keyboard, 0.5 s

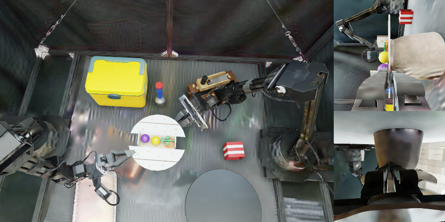R 21 795 256, -81 21 -54, 55 -1 -83, 0. L -119 759 154, 94 0 33, 0 100 0, 3. Camera 871, 0 93 37, 100 0 0

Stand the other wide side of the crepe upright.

R> a6 L> x3
